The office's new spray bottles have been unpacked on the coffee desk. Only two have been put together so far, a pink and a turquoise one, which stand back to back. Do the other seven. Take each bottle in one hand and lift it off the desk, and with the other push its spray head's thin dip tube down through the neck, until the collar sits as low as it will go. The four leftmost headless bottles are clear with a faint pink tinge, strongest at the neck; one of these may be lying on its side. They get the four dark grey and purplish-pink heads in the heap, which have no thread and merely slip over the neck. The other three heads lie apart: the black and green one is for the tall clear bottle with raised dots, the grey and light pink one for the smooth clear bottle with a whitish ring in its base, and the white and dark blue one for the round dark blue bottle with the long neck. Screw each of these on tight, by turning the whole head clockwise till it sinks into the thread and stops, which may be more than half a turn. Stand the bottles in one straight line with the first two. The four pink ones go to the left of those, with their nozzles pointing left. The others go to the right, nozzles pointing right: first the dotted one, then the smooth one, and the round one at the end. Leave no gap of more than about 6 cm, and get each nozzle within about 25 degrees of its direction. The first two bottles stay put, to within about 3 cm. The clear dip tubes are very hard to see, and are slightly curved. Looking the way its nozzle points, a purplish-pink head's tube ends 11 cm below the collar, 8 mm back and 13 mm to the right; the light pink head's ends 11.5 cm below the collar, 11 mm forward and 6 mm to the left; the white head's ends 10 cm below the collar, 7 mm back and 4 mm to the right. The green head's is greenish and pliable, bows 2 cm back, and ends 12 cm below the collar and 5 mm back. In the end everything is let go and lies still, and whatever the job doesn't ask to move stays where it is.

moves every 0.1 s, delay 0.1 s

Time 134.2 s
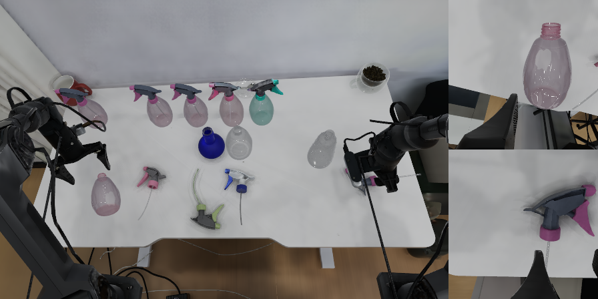C561 R589691327521598506491496600050 L387684332513594468592501538098

L503502486494499499500
L504502486494499498500
L505501488495499498500
L505501490495499498500
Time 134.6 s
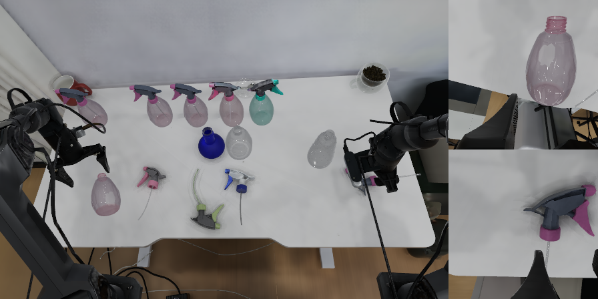C561 R589691327521598506491496600050 L387684330512593466592502538098

L504501491496499498500
L504501492496499499500
L504501492496499499500
L503501493497499499500
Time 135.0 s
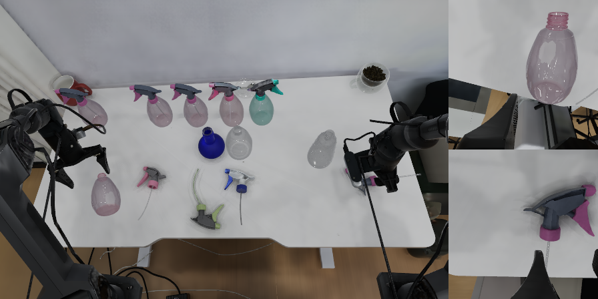C561 R589691327521598506491496600050 L387684329513593464592502538098

L503501495
L502500498
hold
hold
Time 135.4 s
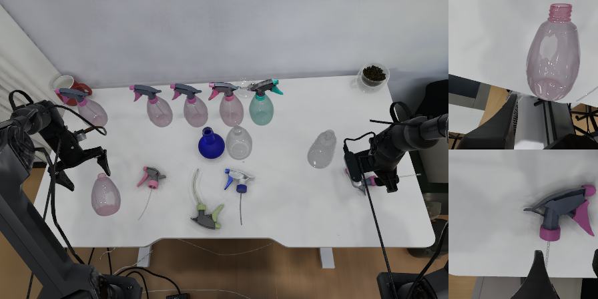C561 R589691327521598506491496600050 L388684327514592462592502539098

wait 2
R502507501 L500508499
R503514501500499501500 L500517498
R505523503 L501530496
R506527504 L500536497
R505525505 L500533498501500501500
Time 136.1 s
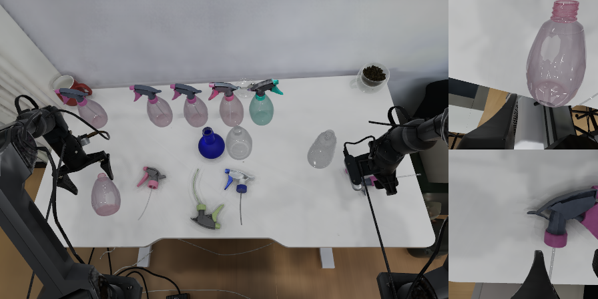C561 R590697326520598505491497600050 L388690326515591461592502539098

R504519508 L499528499
R503514509 L498523500
R503511508 L498520501
R502509507 L498517502
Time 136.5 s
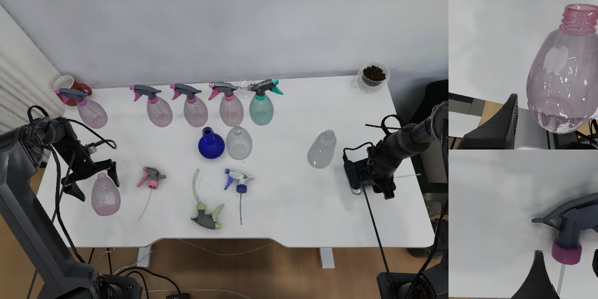C561 R592704326520598505490497599050 L389699324515591460592502539098

R502507507 L498514502
R501506507 L498511502
R501505507 L498509502
R501505506 L498510502
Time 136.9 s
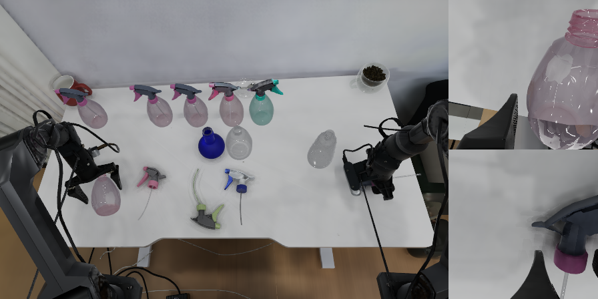C561 R592707327520598505490497599050 L389703324515591460592502539098

R501505506 L498510501
R501504506 L498508501
R501502506 L498506502
R501500506 L498504502
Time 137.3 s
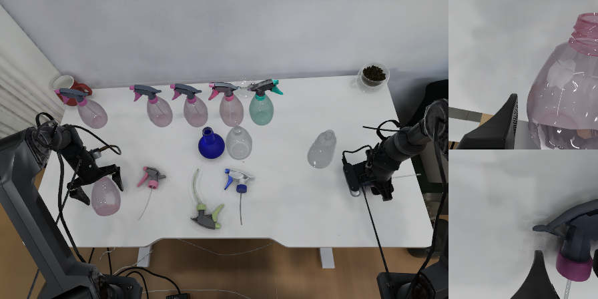C561 R592709327520598505490497599050 L389705323514591461592502539098

R500499506501500501460 L498503502501500501460
R500499506501500501460 L498502503501500501460
R500499505501499500465 L498502503501500501460
R500499504501500500472 L498502503502500501460
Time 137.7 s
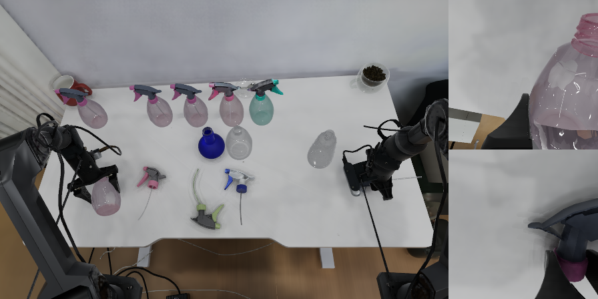C561 R593709328520598505490497599029 L389706323514591460592503539076

R499500502501500500472 L498501503502500501460
R499500502501500500472 L498502503501500501460
L498502503
L499501502
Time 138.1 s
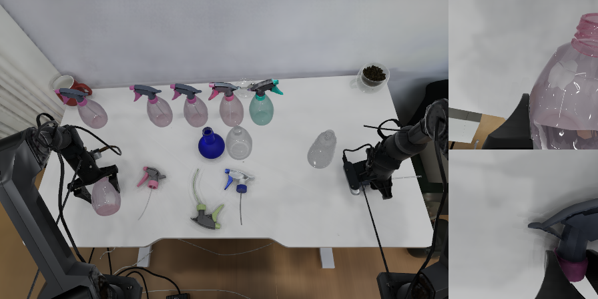C561 R593709328520598506491496599029 L389706323514591460592503539076

L498501502
L499501502
hold
hold
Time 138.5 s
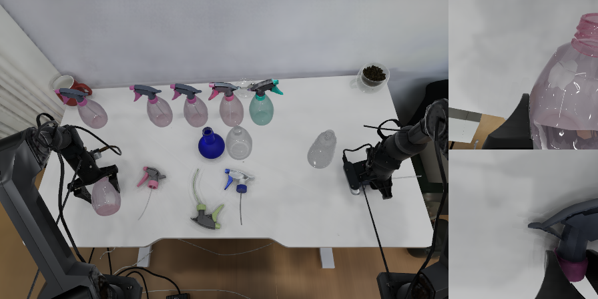C561 R593709328520598506490495599029 L389706323514591460592503540076

hold
hold
R500492499 L499492500
R500484499 L499484499
R500480499 L499470501504501502490
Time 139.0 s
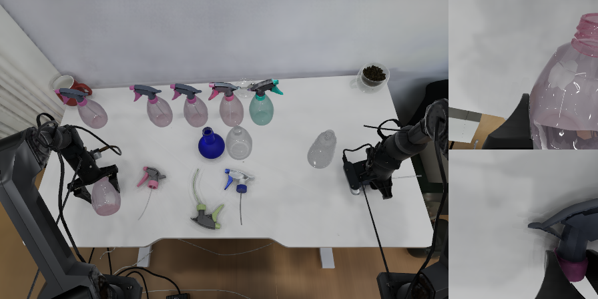C561 R593708329519598507490495599029 L389706324514591461592503540076

R500478498 L501457502506502504490
R501483496 L503458501506502505490
R502489495 L505461509509502508490
R502494494 L509464518512503510490
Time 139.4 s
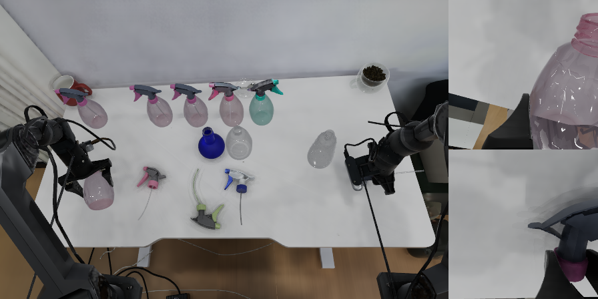C561 R592703330519598508490494599029 L387695326508595468592506539076

R502496494 L509473516509503508490
R501496495 L508472519511502509490
R501496496 L507470521513502511490
R501496496 L505465524517502513490
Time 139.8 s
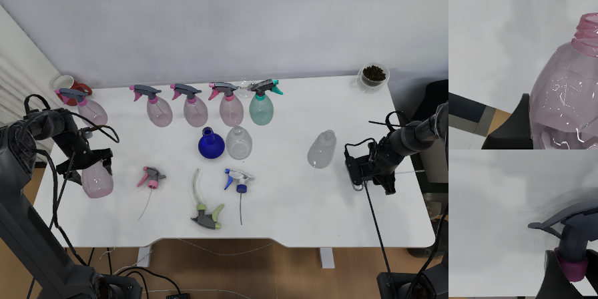C561 R592702330519598508489494599029 L389687333496598481592511537076

R501498497 L504462527519502514490
R501499498 L501460525519502514490
L499459522519502514490
L496458520519502513490
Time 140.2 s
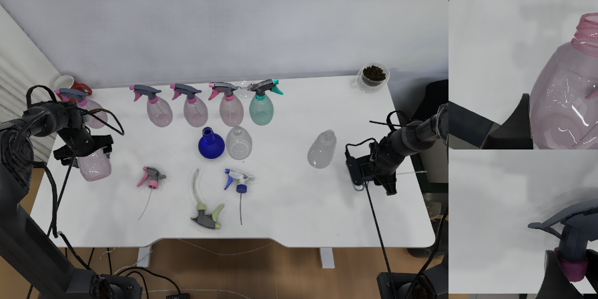C561 R593701329519598507490495599029 L389676342480598503591517538076

L495457519520502512490
L494456518520503512490
L494455517521504512490
L495455516521505511490
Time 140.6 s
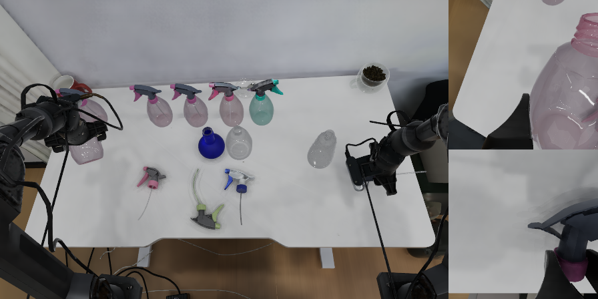C561 R593701329519598507490495599029 L387663350467591526590521539076

L497455516521507510490
L503458516520510508490
L508460516519512507490
L518468517516516504490
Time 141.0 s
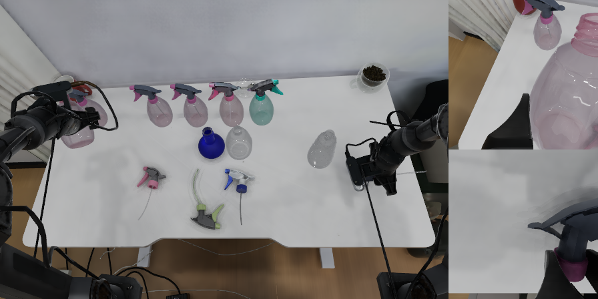C561 R593701329519598507490495599029 L386650357462578550591521536076

L526475518513519502490
L535484518510521500490
L539490517508521499490
L530493511505515499490
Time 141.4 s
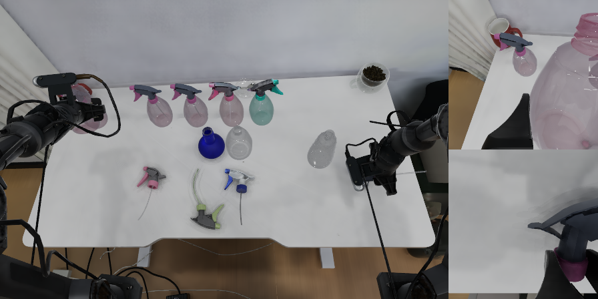C561 R593701329519598507490495599029 L395643364475569568597517519076

L530495511504515499490
L533497512504516499490
L532499511503515499490
R498490501500500501490 L535502512503515498490
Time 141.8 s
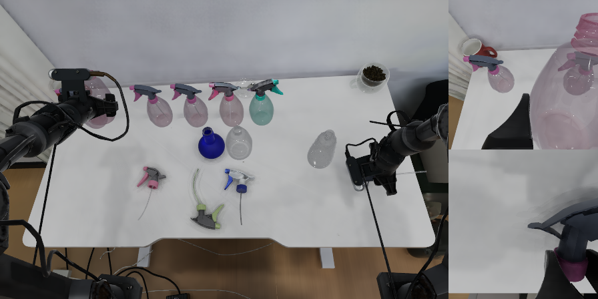C561 R593701329519598507490495599029 L406642369490565575599513502076

R497481501500500502490 L537502513504515498490
R496477502499501503490 L537500514504514497490
R491471504499502506490 L538498514505514497490
R487466506499503508490 L538498514505513496490
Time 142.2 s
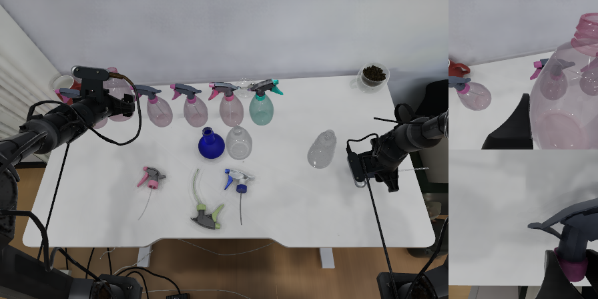C561 R591696329517598506490495599029 L419645372506563577598510485076

R484461511500503510490 L539499513504514496490
R489470510500503508490 L529498510503510497490
R487471511499503509490 L530498508503509497490
R484469512499504510490 L534499507503510496490
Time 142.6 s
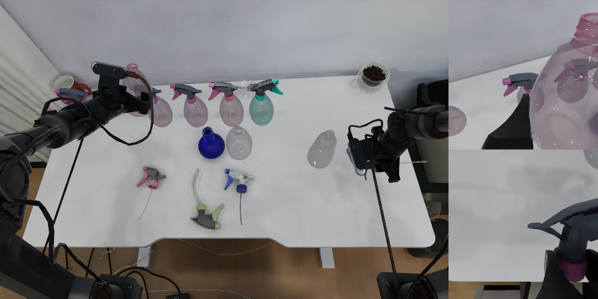C561 R586685331508600505494495600029 L431646376520560577595506471076

R480464514499505512490 L540500508503512495490
R484471512500504510490 L531498507503509496490
R484472513500505511490 L531498506503510496490
R481471514499505513490 L535499505503511495490
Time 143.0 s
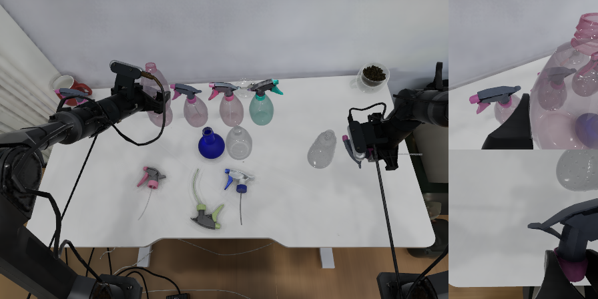C561 R581675335497600504498496600029 L442648378533557575591501459076

R478466517499506515490 L542500505503512494490
R483473513500504511490 L532499503502509496490
R483474513500504511490 L532499502502509495490
R481473514500505513490 L535499501502509495490
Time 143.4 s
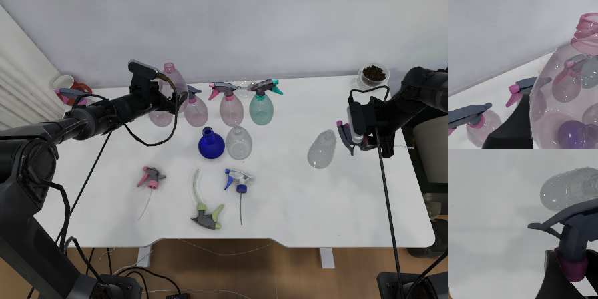C561 R574667339483599503504497600029 L454650378546554571585496448076

R477469517500506515490 L542500501503511493490
R483476514500505511490 L532499501502508495490
R482476513499505511490 L532498500502508495490
R480475514499505513490 L534498500502509494490
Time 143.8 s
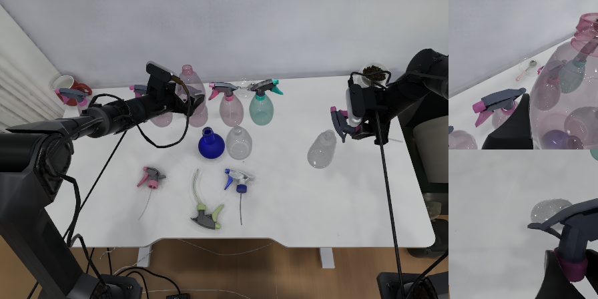C561 R568659343470595504509498600029 L466652378557550565578491438076

R476472517499506515490 L541499498503511493490
R483480513499505512490 L531499498502508495490
R482482513498506512490 L532499497502508495490
R480481514497506513490 L534499497502508494490
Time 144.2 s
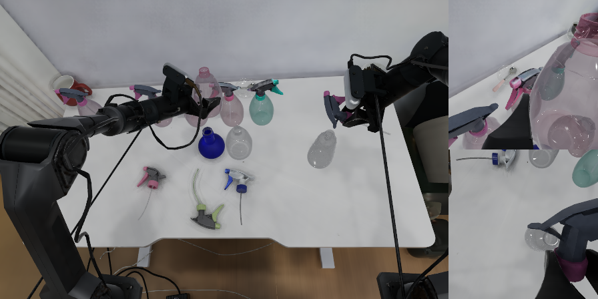C561 R561650347458591506513499599029 L478654376567546558570486430076

R476477517497507515490 L541500495502510492490
R482483513498505511490 L531498496502508494490
R481483513498505512490 L531498495502507494490
R478482514498505513490 L533498494502508493490
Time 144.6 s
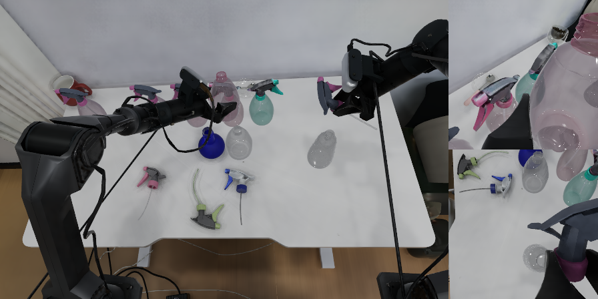C561 R555644352447584507518503598029 L489656374576541550561481423076

R473478516498506516490 L540500491502509492490
R479483513498504512490 L530498494501507494490
R478484513498504512490 L530498493501506493490
R475483514498504513490 L532499493501507492490
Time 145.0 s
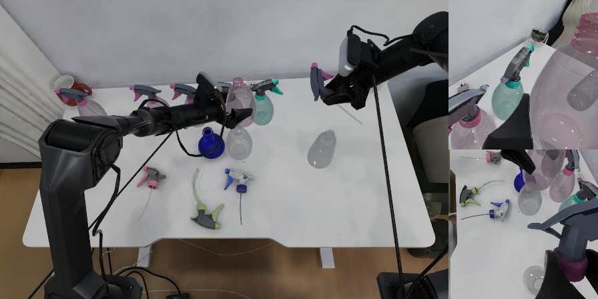C561 R548638356436576510523506597029 L501658370584536541550477417076

R472480516498505516490 L538501489501509491490
R478484512498504512490 L529499492501506493490
R477484513498504512490 L529499491501506493490
R475484514498505514490 L531500491501506492490
